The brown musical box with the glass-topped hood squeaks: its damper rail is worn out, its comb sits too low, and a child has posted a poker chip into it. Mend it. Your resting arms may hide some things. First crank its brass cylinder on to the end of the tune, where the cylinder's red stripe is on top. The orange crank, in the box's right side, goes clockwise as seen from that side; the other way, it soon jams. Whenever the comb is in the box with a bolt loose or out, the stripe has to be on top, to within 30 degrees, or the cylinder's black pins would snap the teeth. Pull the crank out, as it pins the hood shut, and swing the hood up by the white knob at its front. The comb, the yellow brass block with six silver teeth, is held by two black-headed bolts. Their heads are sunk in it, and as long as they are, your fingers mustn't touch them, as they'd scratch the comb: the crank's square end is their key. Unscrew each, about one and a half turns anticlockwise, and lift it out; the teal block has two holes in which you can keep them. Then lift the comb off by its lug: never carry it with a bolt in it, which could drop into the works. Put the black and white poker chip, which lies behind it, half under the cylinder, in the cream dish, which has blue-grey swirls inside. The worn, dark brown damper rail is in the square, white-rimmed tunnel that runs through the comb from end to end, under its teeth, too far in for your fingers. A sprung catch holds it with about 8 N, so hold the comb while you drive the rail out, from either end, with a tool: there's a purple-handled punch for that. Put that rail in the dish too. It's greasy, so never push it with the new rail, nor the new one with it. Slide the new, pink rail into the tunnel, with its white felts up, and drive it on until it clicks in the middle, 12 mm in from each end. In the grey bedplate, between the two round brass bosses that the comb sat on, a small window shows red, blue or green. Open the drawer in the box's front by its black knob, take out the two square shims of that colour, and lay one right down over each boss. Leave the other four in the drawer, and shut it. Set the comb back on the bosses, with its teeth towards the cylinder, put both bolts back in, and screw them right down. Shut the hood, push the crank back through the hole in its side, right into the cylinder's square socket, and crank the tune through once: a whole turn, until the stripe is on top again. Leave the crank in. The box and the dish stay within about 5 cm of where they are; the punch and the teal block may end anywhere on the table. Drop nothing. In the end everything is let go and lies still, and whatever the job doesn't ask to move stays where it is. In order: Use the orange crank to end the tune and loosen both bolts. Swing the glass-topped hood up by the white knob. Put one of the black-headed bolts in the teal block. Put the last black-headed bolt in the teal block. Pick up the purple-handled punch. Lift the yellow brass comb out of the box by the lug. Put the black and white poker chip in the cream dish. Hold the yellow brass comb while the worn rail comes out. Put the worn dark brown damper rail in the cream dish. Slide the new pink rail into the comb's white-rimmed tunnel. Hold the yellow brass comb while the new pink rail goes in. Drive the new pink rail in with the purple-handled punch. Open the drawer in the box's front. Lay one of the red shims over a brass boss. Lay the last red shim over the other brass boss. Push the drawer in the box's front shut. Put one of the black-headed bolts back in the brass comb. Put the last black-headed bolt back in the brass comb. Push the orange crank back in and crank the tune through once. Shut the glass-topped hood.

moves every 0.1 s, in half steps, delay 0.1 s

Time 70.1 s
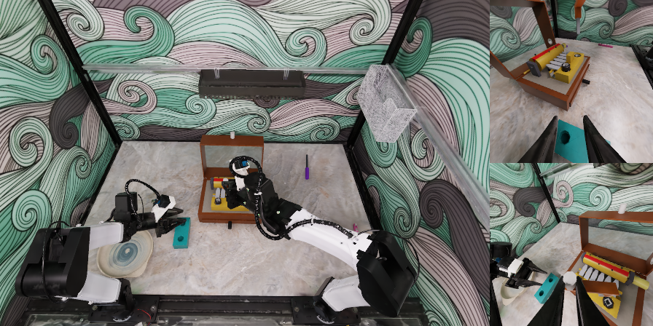C549 R485668369438536570578526557015 L447703362585535539541501409038

R534550479497494481490
R514560480502492484490
R511566483502494484490
R503552488507496488490
R494526493514496493490
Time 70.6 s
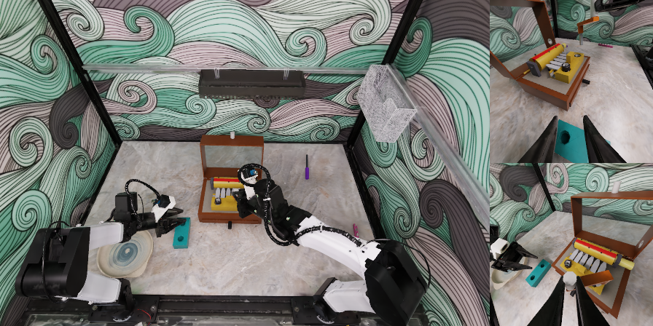C549 R491678365441544567580521557015 L447703362585535539541501409038

R489518496517496494490
R490520498516498493490
R490520498516500493490
R492522499514500493490
R492526499514500491490
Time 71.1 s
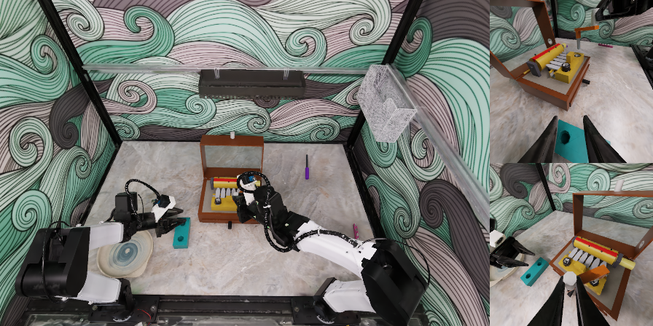C549 R491680364441541570580515559015 L447703362585535539541501409038

R492528499513500490490
R494524500512500492490
R496518500509500493490
R497512501507502494490
R495510502506500496490
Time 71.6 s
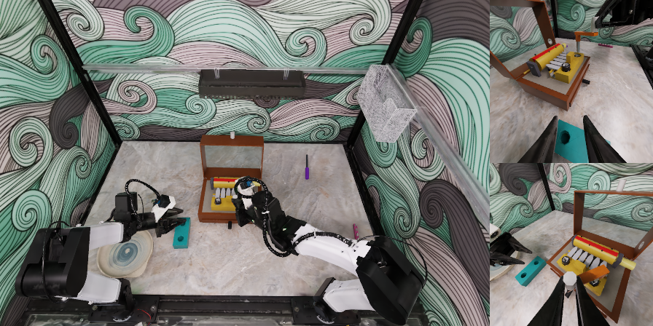C549 R490682364442539571580511559015 L447703362585535539541501409038

R496512500504500495490
R496512500
R498514499
R498510499
R500504500
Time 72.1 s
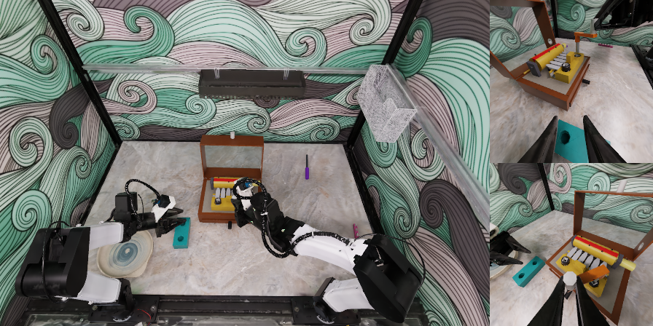C549 R490684364443539572580509559015 L447703362585535539541501409038

hold
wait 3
R499504497
R497510497
R497512497
R499514497
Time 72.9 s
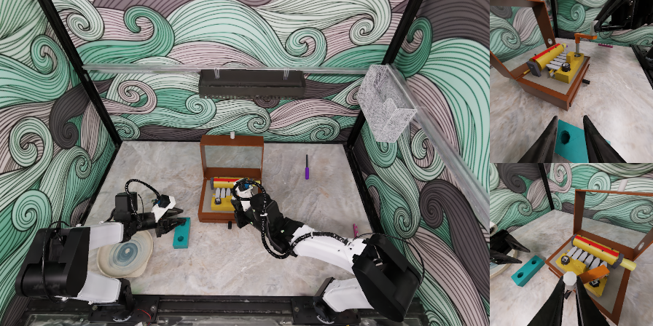C549 R489685364443539572580508560015 L447703362585535539541501409038

R500510500
R499508502
R499506502
R499508502
R498510499504500501490
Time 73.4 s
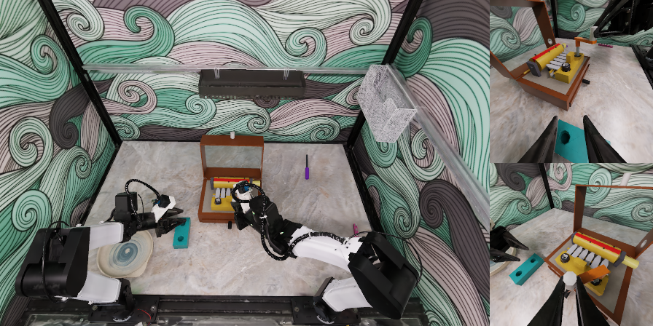C549 R490687363443539572580508559015 L447703362585535539541501409038

R497512497506500500490
R498512495508500497490
R495508496510500497490
R494502498507500499490
hold
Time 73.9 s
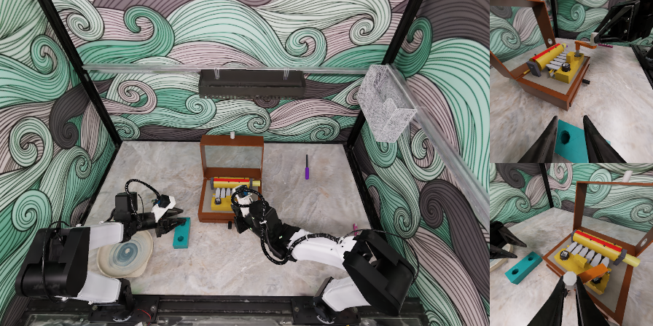C549 R489690362444537574580504560015 L447703362585535539541501409038

hold
hold
hold
hold
hold
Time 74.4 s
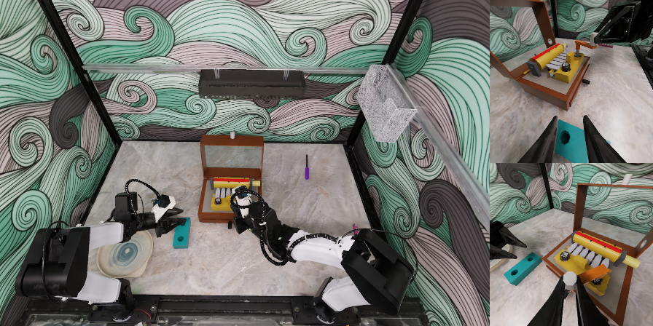C549 R489690363443536574580503560015 L447703362585535539541501409038

hold
R498506499503500497490
R497512497506500496490
R502518494506500496490
R507518494
R516514491
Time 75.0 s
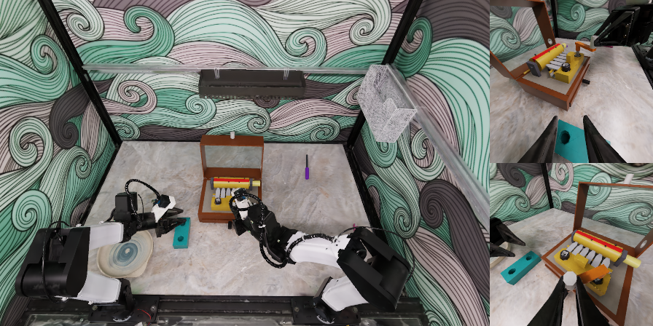C549 R489691362444534575580500560015 L447703362585535539541501409038

R523516490
R535516488
R544514487
R551514490495500496490
R555512496493498495490
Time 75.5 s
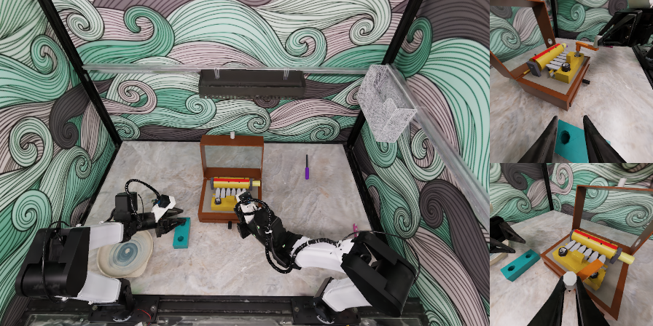C549 R494691360443532576580500560015 L447703362585535539541501409038

R557512503493498495490
R558512510494500493490
R563510525497502492490
R569506538497504492490
R568502555497506490490
